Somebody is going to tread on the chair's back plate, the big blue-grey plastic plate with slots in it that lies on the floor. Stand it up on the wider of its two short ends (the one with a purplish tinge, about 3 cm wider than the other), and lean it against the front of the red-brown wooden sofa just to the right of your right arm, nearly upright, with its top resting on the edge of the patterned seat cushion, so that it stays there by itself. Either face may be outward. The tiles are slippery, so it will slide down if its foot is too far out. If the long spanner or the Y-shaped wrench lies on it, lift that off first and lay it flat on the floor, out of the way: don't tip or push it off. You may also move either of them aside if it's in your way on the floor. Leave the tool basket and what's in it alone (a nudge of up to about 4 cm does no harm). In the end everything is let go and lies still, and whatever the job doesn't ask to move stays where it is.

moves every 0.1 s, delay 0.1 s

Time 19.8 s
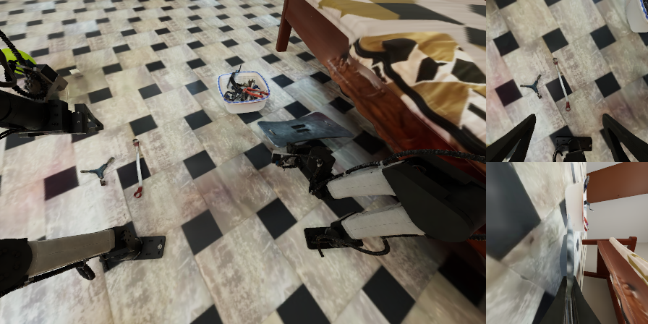C560 R553633350471527592506405530006 L396582321498588547600498508094

R496479504496500505494
R496471507494500506494
R495465509493499508494
R495456510491498511494
R497449511490498513494
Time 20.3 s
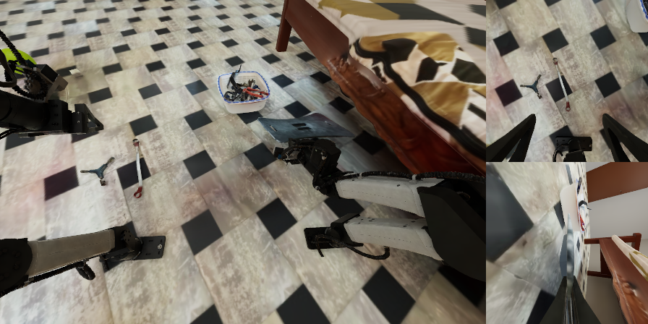C560 R552625350471530591512407535006 L396582321497588547600498508094

R497439514489499519494
R497432515489499523494
R498428517490502527494
R498427518491504530494
R499426518491508533494
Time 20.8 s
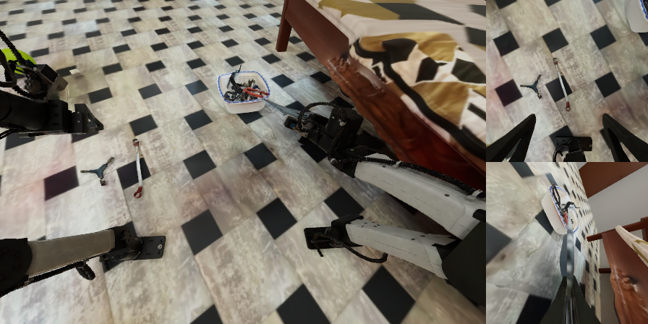C560 R555603358469533589536417543006 L396582321497588547600498508094

R501426521491512535494
R508429521491516537494
R516433520491518538494
R528440512491519540494
R537446505491520541494
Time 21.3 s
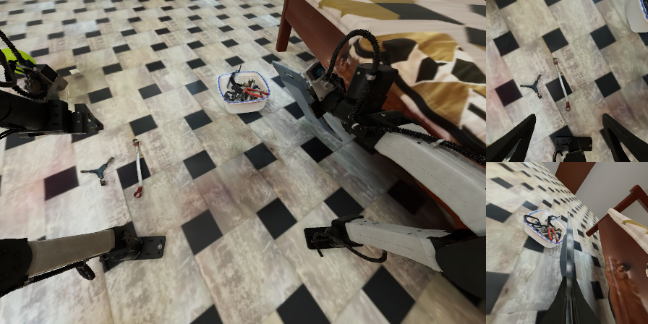C560 R558578365472528592574445540006 L396582321497588547600498508094

R545459489492515541494
R548470474494510541494
R546483463497505537494
R538495461500500533494
R529503468503499527494
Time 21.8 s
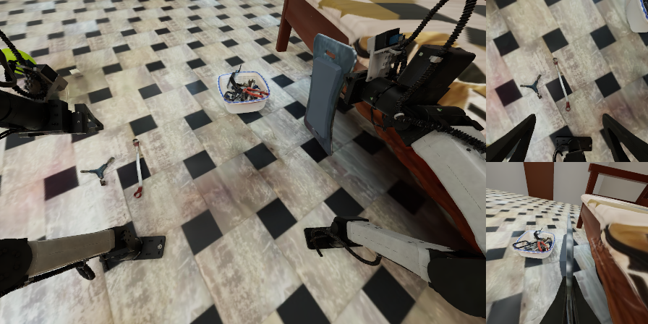C560 R580565359483520596597486520006 L396582321497588547600498508094

R523507475504498524494
R515508480504499522494
R510509482504500521494
R502508485503500518494
R497506487502500515494
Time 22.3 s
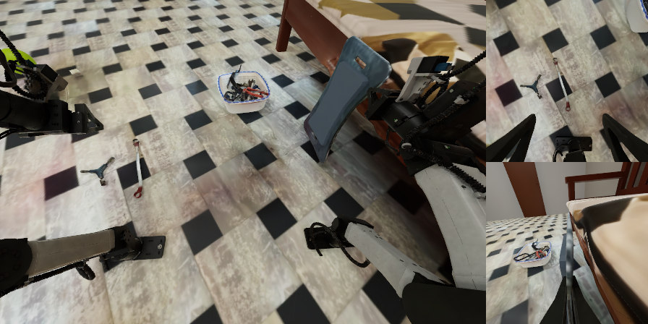C560 R594569349490509599599509509006 L396582321497588547600498508094

R495503493501499511494
R496501497500499508494
R496499500500498505494
R496498500500498504494
R496498500500498502494
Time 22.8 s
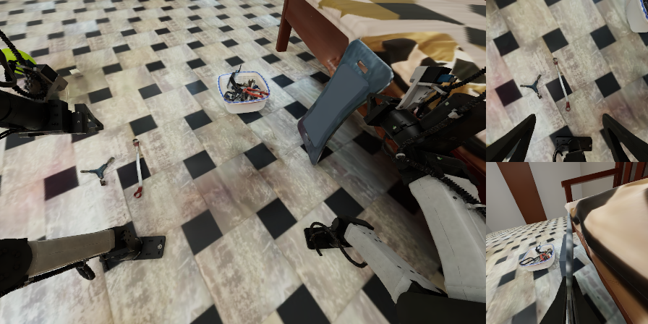C560 R594570347490506599598519508006 L396582321497588547600498508094

R496498500
R496498500
R496498500
R496498500
R496498500
R496498500
R496498500
R496498500
R496498500
R497498500
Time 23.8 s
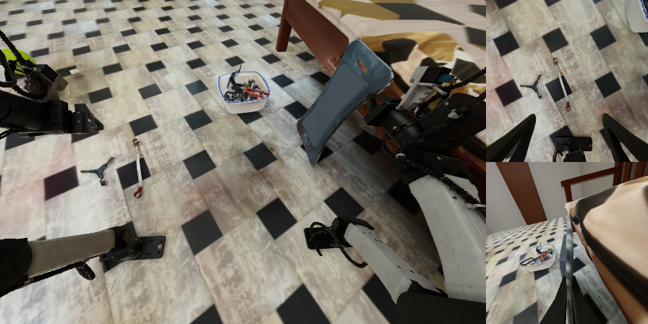C560 R594571347490507599598520508006 L396582321497588547600498508094

R497498500
R497498500
R497498500
R498497500
R498497500
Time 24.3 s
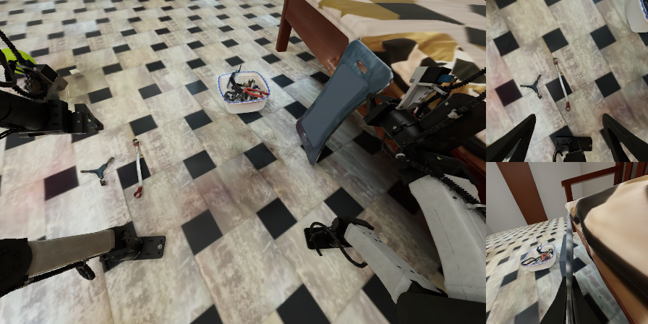C560 R593571347490507599598520509006 L396582321497588547600498508094

R500498500501501499514
R501499501502503497500
R503500501502506495510
R508502501502509493500
R513504501502512492510
R517506501502514491510
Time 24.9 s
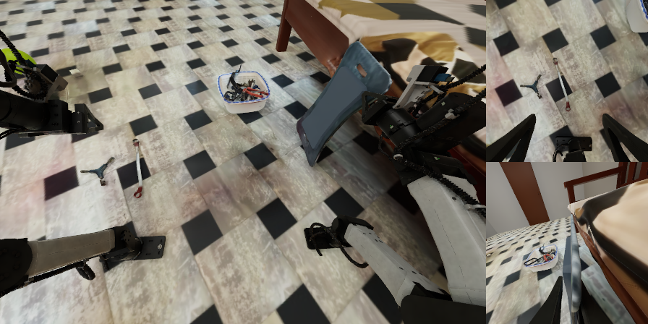C560 R591570347488505599597520510020 L396582321497588547600498508094

R518506501502514490515
R518506501502515490510
R518505501502515489515
R518505500502515489511
R518505500502515489514
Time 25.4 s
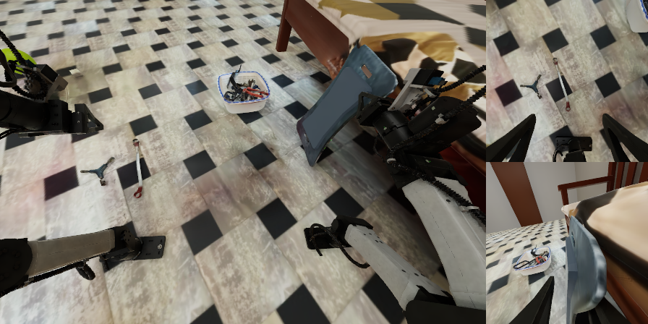C560 R592571348498503600599515502043 L396582321497588547600498508094

R518504500502515489509
R516503499501512491505
R516502499501510492500
R514502498500509493500
R513503498500508494500
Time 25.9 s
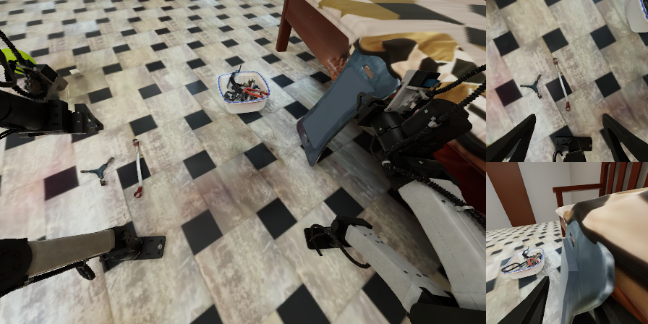C560 R594571348505501600599510495054 L396582321497588547600498508094

R512504499499508495500
R511504499499507495500
R511505499499507495500
R511505499499506495500
R511505499499506495500
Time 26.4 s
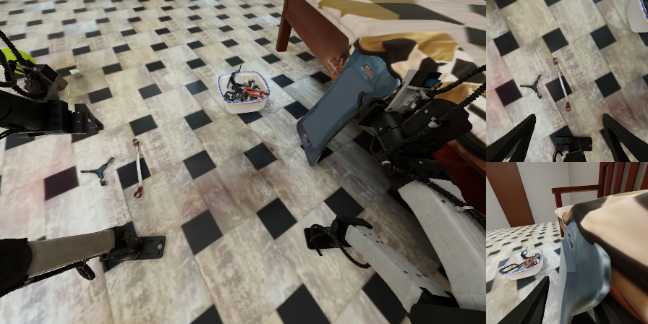C560 R594571348506501600599510494054 L396582321497588547600498508094

R511505499499506495500
R511505499499506495500
R511505499499506495500
R510504499499506495500
R508502499500505497500
R505500499500503498500
R504500499
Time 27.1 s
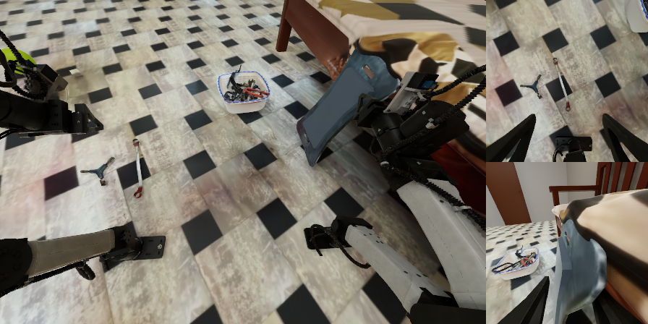C560 R596573348510501600599506490054 L396582321497588547600498508094

R503499499
R503499499
R503499499
R502499499
R502499499
R502499499
R502499499
R502499499
R502499499
R503499499
R504500491
R505501483
R504502475
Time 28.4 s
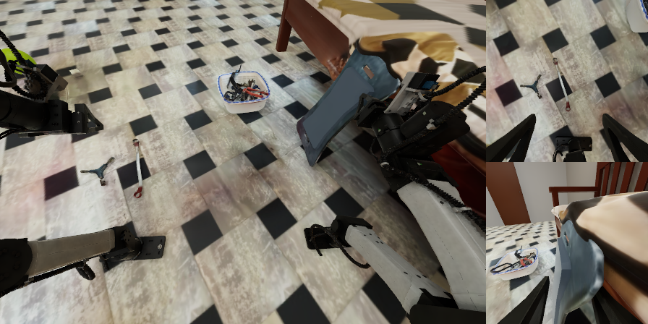C560 R596572347510500599599505490054 L396582321497588547600498508094

R503507472
R492513474495499500500
R482518477493499501500
R477520481492499501500
R477520484492500500500
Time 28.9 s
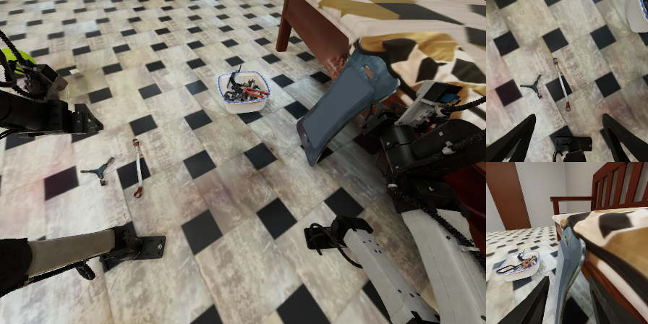C560 R593568335510494599599505491054 L396582321497588547600498508094

R486520486492504500500
R490519488492506500500
R495519492492506499500
R499516494493506499500
R505515497493506498500
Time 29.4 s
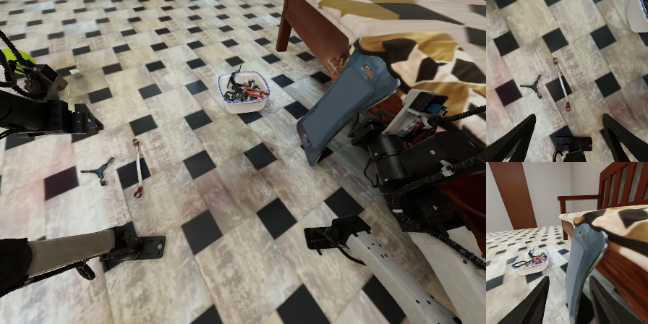C560 R583569329507494600600506494054 L396582321497588547600498508094

R504514498494505498500
R504513499494503498500
R502511500495502498500
R501511500495501498500
R501511500495501498500
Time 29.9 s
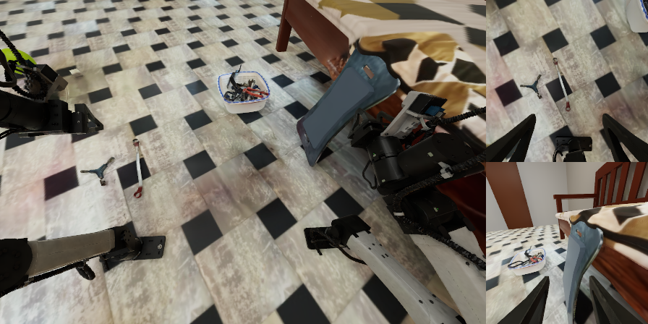C560 R584570329511496599599506490054 L396582321497588547600498508094

R501511500495501498500
R500511500495501499500
R500511500495500499500
R500511500495500499500
R499511501495500498500
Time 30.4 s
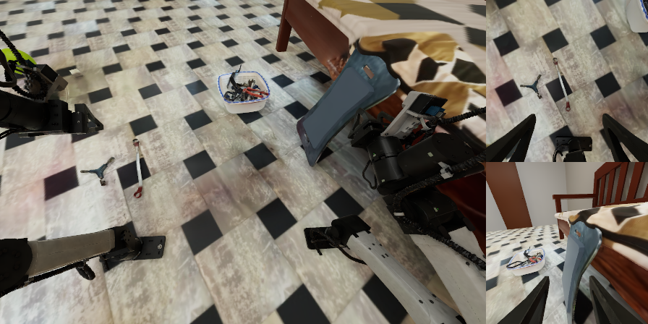C560 R585570329512496599599506489054 L396582321497588547600498508094

R500511501495500499500
R500511501495500499500
R500511501495500499500
R499511501495500499500
R499511501495500499500
R500509500496500499500
R500508500496500499500
R500508501497500499500
R500507500497500499500
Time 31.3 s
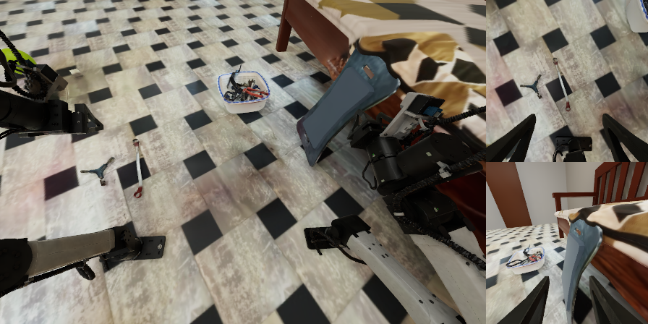C560 R585571329512497599599506489054 L396582321497588547600498508094

R499507500497500499500
R500506500
R500506500
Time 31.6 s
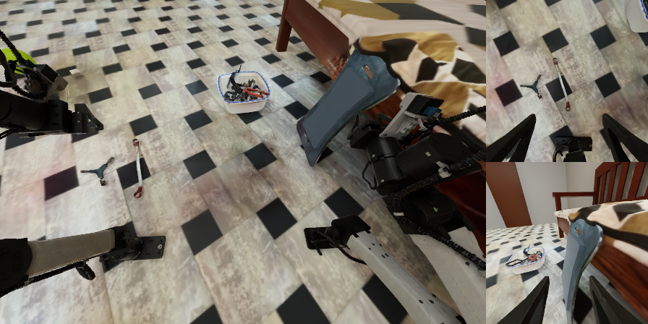C560 R585571329512498599599506489054 L396582321497588547600498508094

done
